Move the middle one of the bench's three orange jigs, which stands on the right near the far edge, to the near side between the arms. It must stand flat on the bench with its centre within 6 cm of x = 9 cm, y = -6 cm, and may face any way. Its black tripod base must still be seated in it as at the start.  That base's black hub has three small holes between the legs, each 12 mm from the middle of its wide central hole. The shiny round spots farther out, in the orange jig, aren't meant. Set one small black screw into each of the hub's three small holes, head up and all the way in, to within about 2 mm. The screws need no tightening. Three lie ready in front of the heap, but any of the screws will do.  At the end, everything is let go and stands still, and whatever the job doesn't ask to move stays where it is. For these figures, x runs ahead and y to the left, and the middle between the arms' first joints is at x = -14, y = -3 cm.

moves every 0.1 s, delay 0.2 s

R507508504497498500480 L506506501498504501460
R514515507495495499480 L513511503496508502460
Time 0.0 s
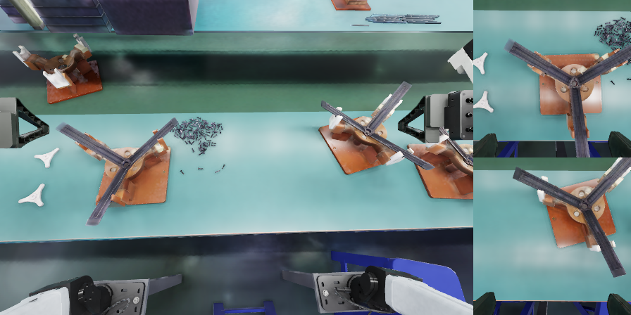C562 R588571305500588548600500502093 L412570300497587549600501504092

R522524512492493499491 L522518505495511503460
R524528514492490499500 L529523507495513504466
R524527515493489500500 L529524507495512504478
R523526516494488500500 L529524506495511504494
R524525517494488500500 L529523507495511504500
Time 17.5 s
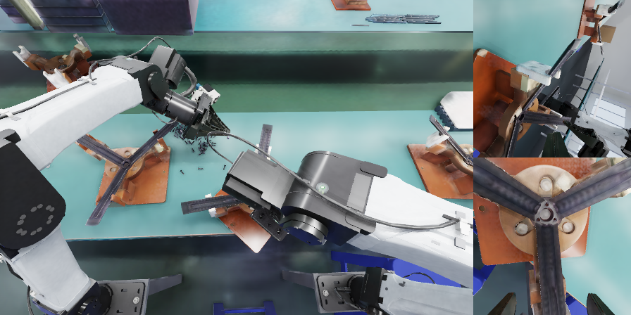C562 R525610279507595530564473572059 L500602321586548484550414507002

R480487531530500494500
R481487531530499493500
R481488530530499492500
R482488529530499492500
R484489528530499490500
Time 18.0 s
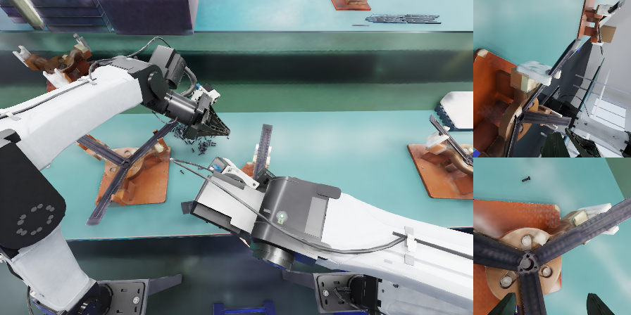C562 R515608289508579561561448560059 L500602321586548484550414507002

R487491527530499488500
R488493526529499487500
R488492524529499486500
R490491523529499484500
R493492520526499482500
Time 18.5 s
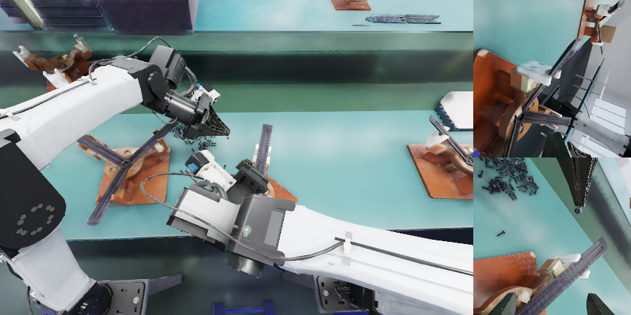C562 R505604299506553585562431539059 L500602321586548484550414507002

R500496513519500480500
R503499510517501479500
R502500510516502481500
R503503510514502479500
R506508507509503477500
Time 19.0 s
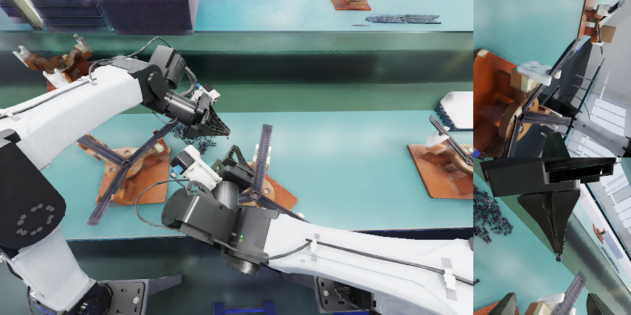C562 R498600306503524597562424516059 L500602321586548484550414507002

R507511506504503478500
R508511508500503482500
R507510510500503487500
R506509512500503491500
R504510510499502492500
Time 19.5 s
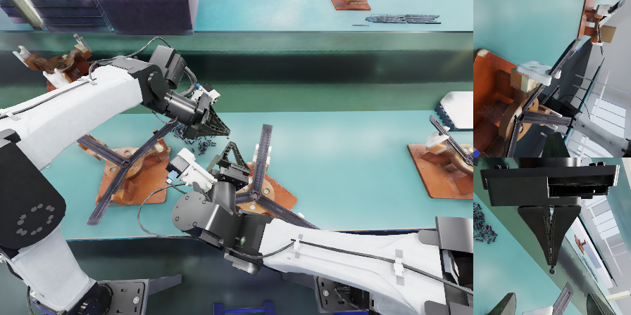C562 R497599309504512599553416508059 L500602321586548484550414507002

R503511507499502492500
R502510504499501494500
R501510503499501494500
R501510503499501495500
R501509503499501495500
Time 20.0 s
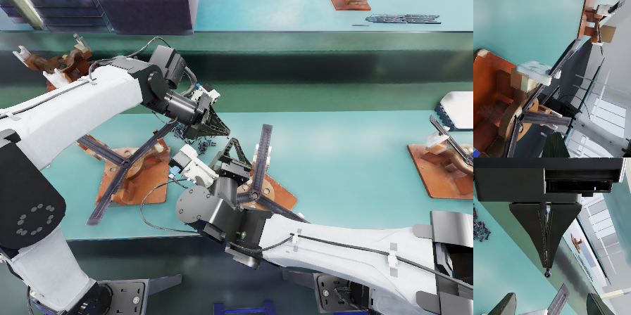C562 R499599311506511599551414507059 L500602321586548484550414507002

R501508503499501496500
R501504502
hold
hold
hold
